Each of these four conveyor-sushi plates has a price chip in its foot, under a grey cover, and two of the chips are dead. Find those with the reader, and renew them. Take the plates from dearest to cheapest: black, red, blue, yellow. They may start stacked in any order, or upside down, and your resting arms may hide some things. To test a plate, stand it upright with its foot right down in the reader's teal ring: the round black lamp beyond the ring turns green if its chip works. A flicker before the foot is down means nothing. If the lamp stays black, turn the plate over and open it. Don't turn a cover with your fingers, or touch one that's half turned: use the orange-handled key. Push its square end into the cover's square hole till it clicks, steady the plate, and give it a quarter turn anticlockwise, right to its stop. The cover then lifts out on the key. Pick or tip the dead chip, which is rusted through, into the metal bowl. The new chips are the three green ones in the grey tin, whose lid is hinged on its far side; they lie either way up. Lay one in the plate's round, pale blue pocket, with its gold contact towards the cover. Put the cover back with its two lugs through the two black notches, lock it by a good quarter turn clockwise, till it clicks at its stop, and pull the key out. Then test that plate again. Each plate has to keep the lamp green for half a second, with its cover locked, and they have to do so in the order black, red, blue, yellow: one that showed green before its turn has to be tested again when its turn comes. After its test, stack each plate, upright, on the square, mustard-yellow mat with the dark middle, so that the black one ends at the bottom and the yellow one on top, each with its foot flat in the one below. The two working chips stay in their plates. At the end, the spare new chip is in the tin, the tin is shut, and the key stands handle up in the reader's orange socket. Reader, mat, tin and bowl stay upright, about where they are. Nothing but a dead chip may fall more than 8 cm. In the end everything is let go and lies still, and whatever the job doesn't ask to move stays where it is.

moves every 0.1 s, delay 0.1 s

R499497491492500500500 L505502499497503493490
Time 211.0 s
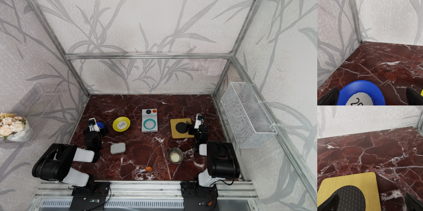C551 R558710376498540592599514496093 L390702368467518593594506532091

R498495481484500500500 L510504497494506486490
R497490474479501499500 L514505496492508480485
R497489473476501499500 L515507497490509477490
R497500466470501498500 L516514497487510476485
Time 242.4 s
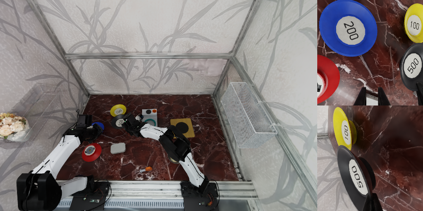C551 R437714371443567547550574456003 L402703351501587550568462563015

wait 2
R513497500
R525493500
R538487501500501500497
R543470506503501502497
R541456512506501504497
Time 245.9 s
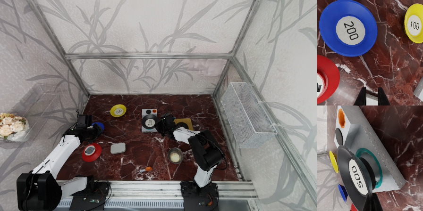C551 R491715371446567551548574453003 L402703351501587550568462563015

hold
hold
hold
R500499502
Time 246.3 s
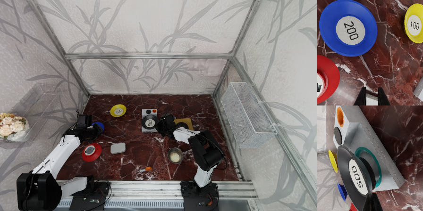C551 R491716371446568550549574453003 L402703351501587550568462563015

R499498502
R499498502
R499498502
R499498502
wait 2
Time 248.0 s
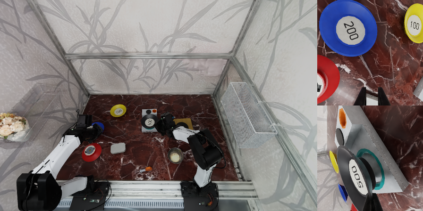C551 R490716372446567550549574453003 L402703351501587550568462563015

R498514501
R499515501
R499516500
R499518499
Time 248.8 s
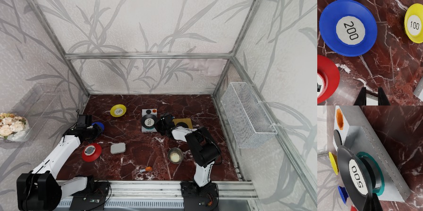C551 R489718374445566551548575455003 L402703351501587550568462563015

R499514496498500500506
R499514496497500500508
R498515496496500500500
R499516496496500500500
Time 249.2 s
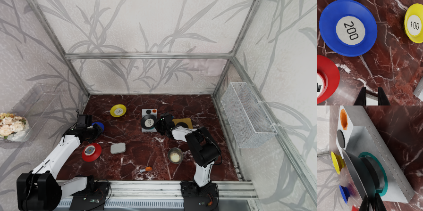C551 R488717375444565552547576456013 L402703351501587550568462563015

R499516496496500499500
R500515496496501499500
R500514496497501499500
R500514497497501499500
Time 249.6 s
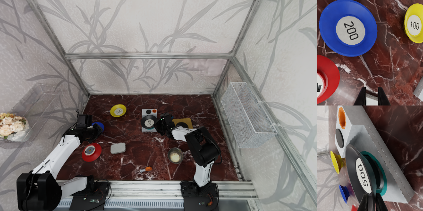C551 R488717374444565552547576455013 L402703351501587550568462563015

R500514497497501499500
R501513497497501499500
R501508498
R501504498
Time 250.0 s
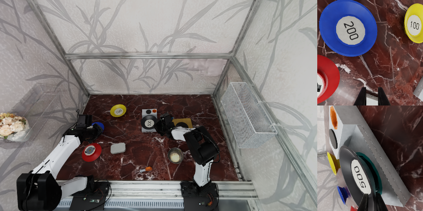C551 R488720374445566550547575453013 L402703351501587550568462563015

R501503498
R501503498
R500503498
R500503498
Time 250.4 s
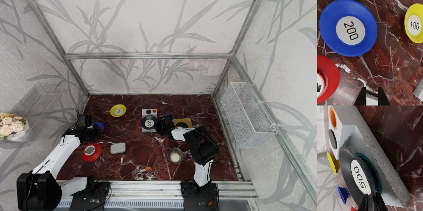C551 R488720374445566550547575453013 L402703351501587550568462563015

R500503498
R500502498
R500502498
R500502498
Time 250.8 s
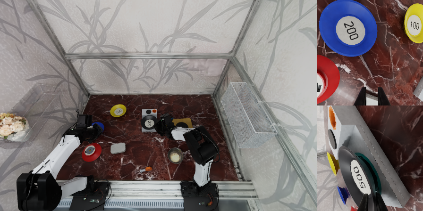C551 R488721374445566550547575453013 L402703351501587550568463563016

R500502498
R500501498
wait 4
R502498498 L503501498498508503506
R503494496 L507503496497515506506
R507490494 L509505494495521509509
R510485492 L510506492494524510506
R512477490 L510506491492526511509
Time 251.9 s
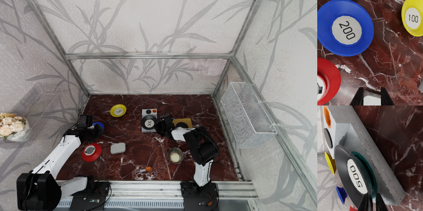C551 R490720372445568549548574452013 L404704350503588547580470551026

R513472491 L509506491492526511506
R514471490 L509505492492527511509
R516472490 L509504493493527511506
R527480490499504498500 L509503493493527511509
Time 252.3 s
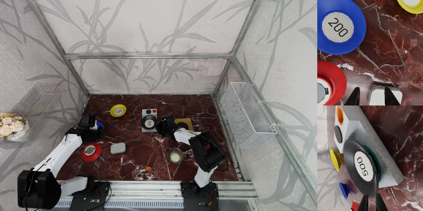C551 R492713369445566550547575453013 L406706348505591541592480534036

R536486490497507496500 L509504493493527511506
R545492489496511494500 L508503493493525510508
R549494489495514492500 L507504493494524508506
R547495490495514492500 L506503494495520507500
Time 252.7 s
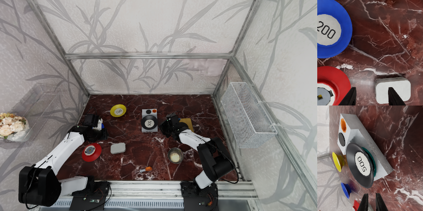C551 R503709365452570553545571446013 L409707345507594534599490509046

R548495490495515492500 L506503494495520506506
R551496489494516492500 L508503494495520506506
R551497488494516492500 L507503494495519506500
R552496488493516492500 L507502494495519505506
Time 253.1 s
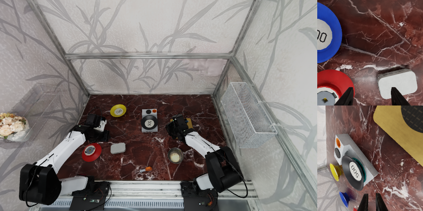C551 R516707362464575556541567438013 L411709344507595530599495491053

R552497486493516492500 L507502495495519505506
R553497485493516492500 L507502495495519505500
R554497484493516492500 L508503494495520505506
R554497483492516492500 L508503493495520505506
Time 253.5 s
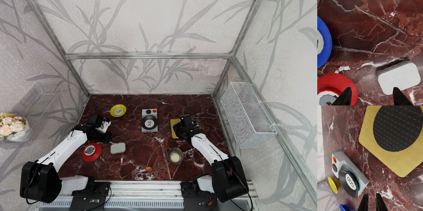C551 R528705360475579556535562430013 L413709343507596526597499476059

R551498483492514492500 L507502494495519505500
R550497483491514492500 L508502494495519505506
R550494484492514492500 L508503494494520506506
R545490486494513492500 L507503494494519506500
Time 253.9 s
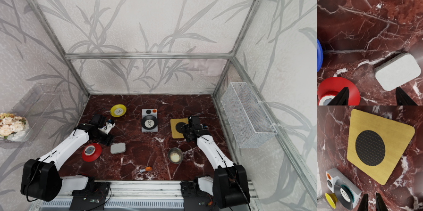C551 R545707354489585551525552418013 L416711341508598521590502457067

R541487488495511492500 L507503493494521506500
R537486490496509493500 L506503492494522506500
R529488493497507494500 L504502493495517505500
R519489495499504495500 L504503493495519505512
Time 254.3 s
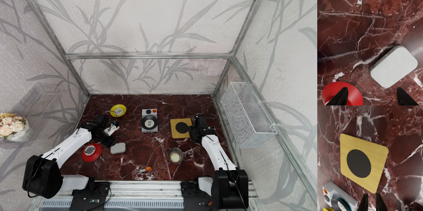C551 R553706352497588547520547414013 L418712339507598516580504441070

R510490496500501496500 L504503493494522505512
R508489498501501497500 L506503493493525506507
R508489499502501497500 L507504492493527506500
R508489500502501497500 L507504491493528506500
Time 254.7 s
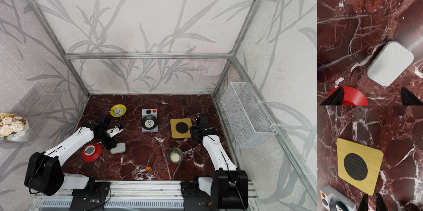C551 R554706351498589546520546413013 L420713339506599512567504426079

R507490501502501497500 L506504490493528505500
R505493501 L506503491493526505500
R502498500 L505503491493525505500
L504502492493521505500
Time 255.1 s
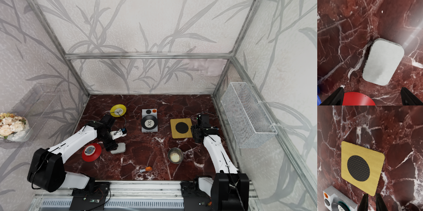C551 R556703351500588548521547414013 L423714337505600506546503411079

L504503491493520505500
L504503491493520505500
L503503491493519504500
L501502493494513503500
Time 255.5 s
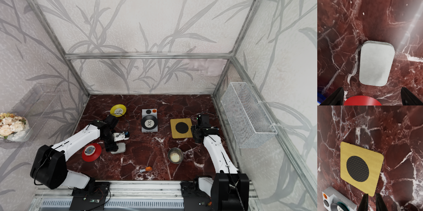C551 R556703351501588547521546414013 L425715336502600502527501404079

L499501494495508503500
L498500495496504502500
L498500495496503502500
L498500496496502502500
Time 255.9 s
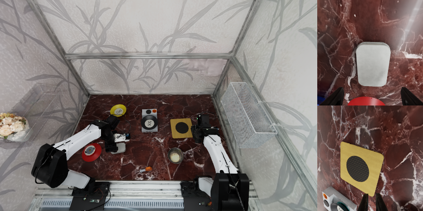C551 R556703351501588547521546414013 L425715335502600501523501403079

L498499496496502502500
L498500496497501502500
L498500496
L499500497
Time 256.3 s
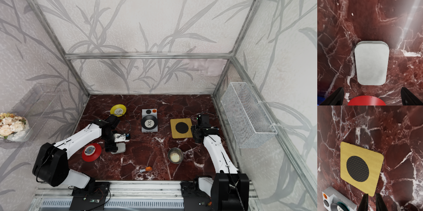C551 R556703351501588547521546414013 L425715334500600498522498402079

hold
hold
hold
hold
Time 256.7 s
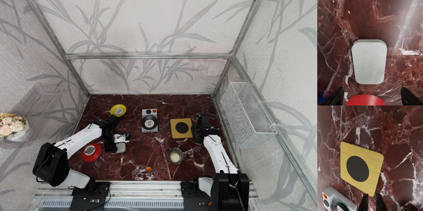C551 R556703351501588547521546414013 L425715334500600498522498402079

L503511503
L506521506500501500500
L506526506
L505527504
L502522502
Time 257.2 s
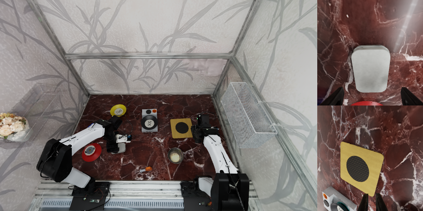C551 R556703351501588547521546414013 L426721335499600496520496402079

L502518503
L501518502
L500518501
L499515500
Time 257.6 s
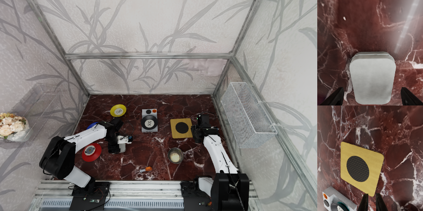C551 R556703351501588548521546414013 L427725336499600497520497402079

L499510500
L500506500
L499505498
L499505497
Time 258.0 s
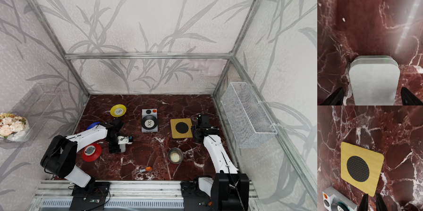C551 R556703351501588548521547414013 L427726336500600498520498402079

L499504497
L499502499500499500495
L500501500501499499495
L500500500500499499494
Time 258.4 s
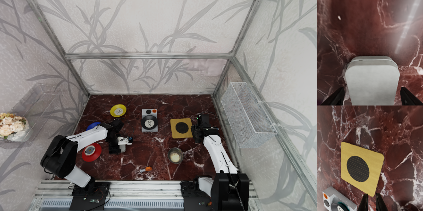C551 R556703351501588548521547414013 L426728336500600498520498402075

L500500500500500500494
L500499501500500500494
L500499500500500500494
L500499501500500500494
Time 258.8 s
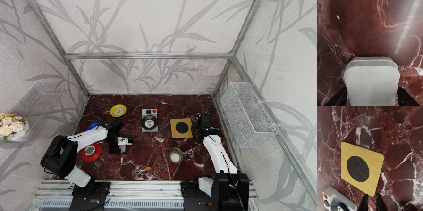C551 R556703351501588548521547414013 L426728335500600498520498402067

L501499501500500500494
L501499501500500500494
L500499501500500500494
L500499501500500500495
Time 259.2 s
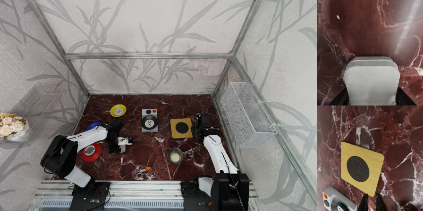C551 R556703351501588548521547414013 L426728335500600498520498402063

L500499500500500500495
L501499500500500500507
hold
L500495501
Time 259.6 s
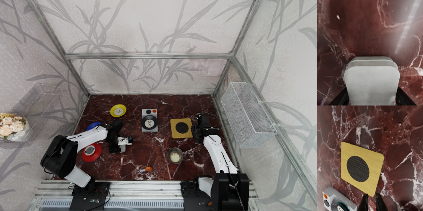C551 R556703351501588548521547414013 L426728335500600498520498402063

L500491501
L500489501495500498500
L500488500489500497500
L500489499482500496500
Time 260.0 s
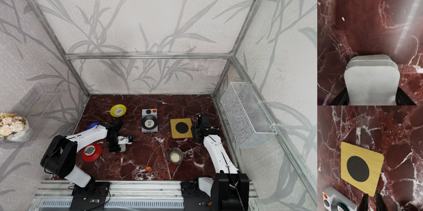C551 R556703351501588548521547414013 L427725337500600496521496402063

L499493495476501495500
L498494490472502494500
L498494487471502493500
L499493486470502493500
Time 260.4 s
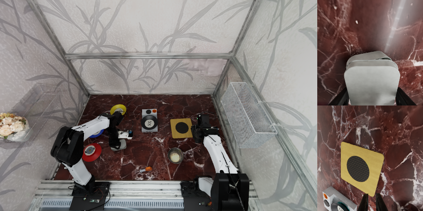C551 R556703351501588548521547414013 L427723341504597475522475406063

L500492485469502493500
L500491484469502492500
L499490483468502492500
L499493481475501494500
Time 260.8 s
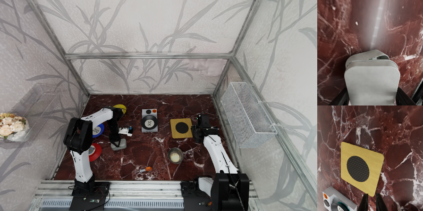C551 R556703351501588548521547414013 L427724342509588453519452415063

L499496481482501495500
L500496480488501496500
L500495484491501497500
L500496486492500498514
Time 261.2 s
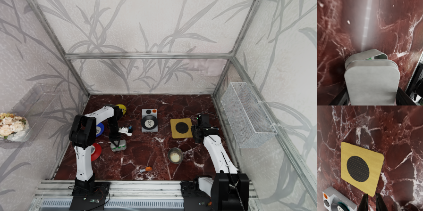C551 R556703351501588548521547414013 L427724341510583445517444419065

L499496486492500498513
L499497487492500498508
L499497487492500498500
L499498489493500499500
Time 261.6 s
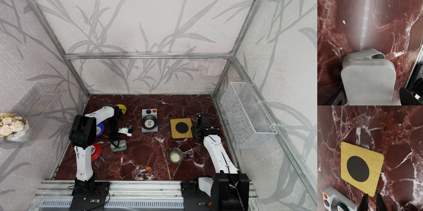C551 R556703351501588548521547414013 L427723339511581443516442420075

L499499492495500499500
L499492500
L498485507
L498481509506500502500
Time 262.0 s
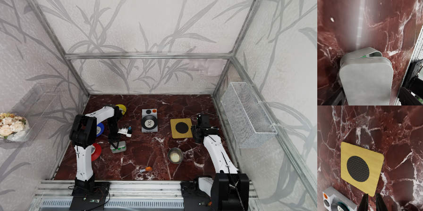C551 R556703351501588548521547414013 L426721339512579439516438423075

L499479507513500503500
L499479498519500505500
L499477498527500506500
L502482501532500507500
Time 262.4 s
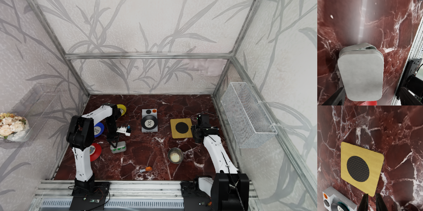C551 R556703351501588548521547414013 L426716336511584446517445418075

L503488505535500507500
L503496506536499508495
L503500508536498507495
L504501510538498507494
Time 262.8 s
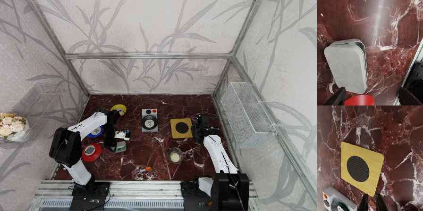C551 R556703351501588548521547414013 L426713329504595469517469407071

L506501512539497506494
L507501513539497505494
L507499514540496504494
L507497516539495503494
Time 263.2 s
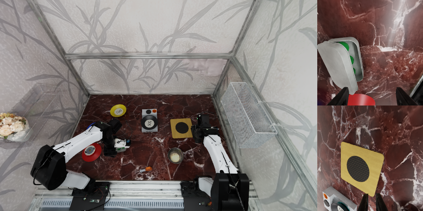C551 R556703351501588548521547414013 L426715324496600496515497401063

L508495518536494502494
L509492520532494501494
L508491522526493499494
L508491520524494498494
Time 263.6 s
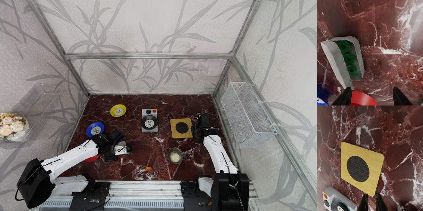C551 R556703351501588548521547414013 L427716322491598517513518403055

L508491518524494497494
L509491514525496497494
L510490513526496497494
L509489516522495496494
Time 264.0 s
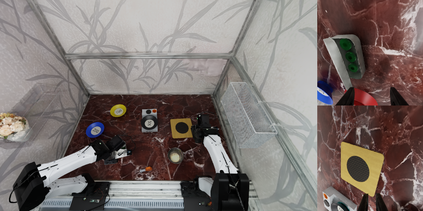C551 R556703351501588548521547414013 L426717320488595529512531405046

L509488519518494495494
L509487521515494494494
L510488519514496493494
L510489518513496493494
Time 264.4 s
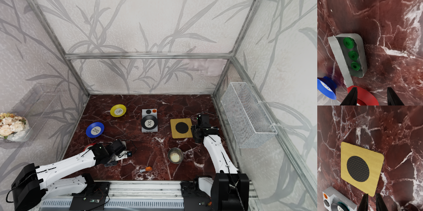C551 R556703351501588548521547414013 L426717321486593534512536408038

L510489517512497493494
L509490515510497494494
L508493511507498495494
L506496507504499497494
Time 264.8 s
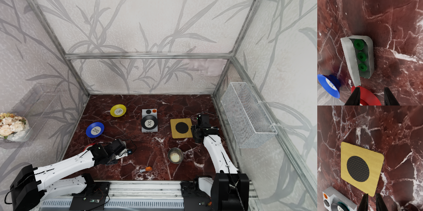C551 R556703351501588548521547414013 L428714324489590542517544412029

L504498503502500498494
L503499501501501499494
L501499500500501500494
L500500499500501500494
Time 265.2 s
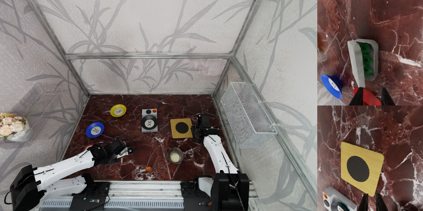C551 R556703351501588548521547414013 L429714325491589544518545413020

L500500499499500501494
L500501499499500501494
L499501499499500501494
L499501499499500501494
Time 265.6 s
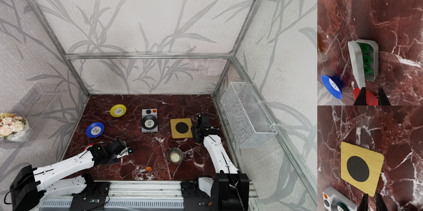C551 R556703351501588548521547414013 L429714325491589544518545413012

L499501499499500501495
L499501499499500501495
L499501499499500501495
L499500499500500500495
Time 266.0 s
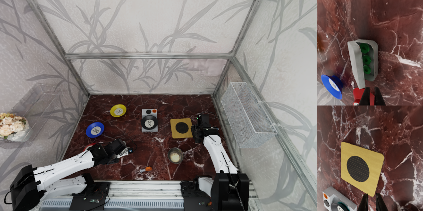C551 R556703351501588548521547414013 L429714325490589544518545412000

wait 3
L500504505
L500508510500499500500
L501513514500498500500
L501517516
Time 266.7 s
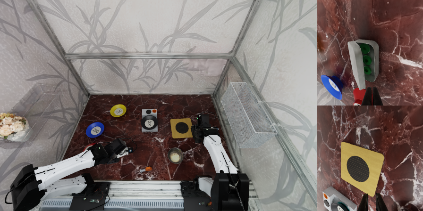C551 R556703351501588548521547414013 L428715327489589543519545412000

L502516514
L502514514501500498500
L503512512
L502513510
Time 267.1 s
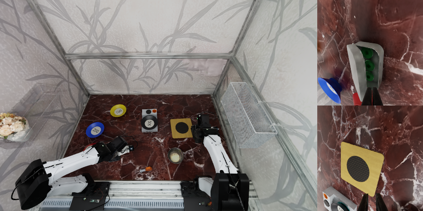C551 R556703351501588548521547414013 L428719330488589543520545413000

L502513509
L502513508
L502512507
L502512506
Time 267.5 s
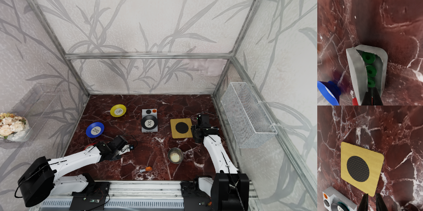C551 R556703351501588548521547414013 L428722332488589543520545413000

L502512504
L502512504
L502512503
L502512503
